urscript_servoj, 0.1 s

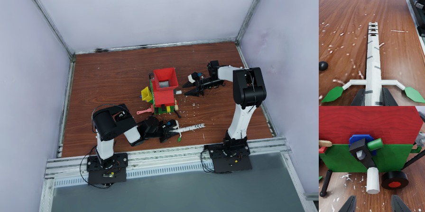R joints 3 111 64 -42 -70 -88, 320 -128 95, -4 94 -34, 100 5 0, 41. L joints -64 108 19 60 16 9, 121 -50 12, 12 -88 -46, -99 -13 -1, 20. Camera -199 45 936, 46 -2 -89, -9 -100 -2
servoj([0.0549, 1.9304, 1.1235, -0.7275, -1.2292, -1.5295]) # right
rq_move(134) # right
servoj([-1.1180, 1.8880, 0.3385, 1.0473, 0.2838, 0.1577]) # left
rq_move(197) # left

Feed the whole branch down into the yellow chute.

rq_move(133) # right
servoj([-1.1210, 1.8213, 0.3501, 0.9601, 0.2825, 0.1525]) # left
rq_move(202) # left
